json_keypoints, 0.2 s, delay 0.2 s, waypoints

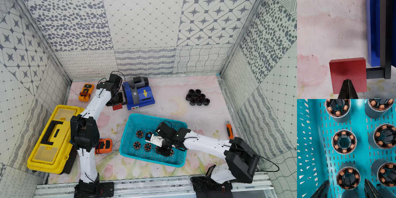R 183 -46 67, 10 36 -93, 93 -36 -4, 55. L 465 202 116, 28 5 -96, 14 -99 -1, 2. Camera -108 22 995, 56 -2 -83, -6 -100 -1
{"right": {"points": [171.4, -89.0, 178.3, 148.5, -32.6, 68.3, 218.1, -59.6, 65.3]}, "left": {"points": [430.8, 195.4, 230.9, 466.4, 190.6, 115.9, 463.3, 212.5, 116.2]}}

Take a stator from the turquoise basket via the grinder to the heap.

{"right": {"points": [172.3, -90.2, 154.0, 149.0, -30.3, 46.0, 217.6, -58.2, 41.3]}, "left": {"points": [429.6, 195.6, 230.5, 466.4, 190.6, 115.9, 463.2, 212.3, 116.0]}}
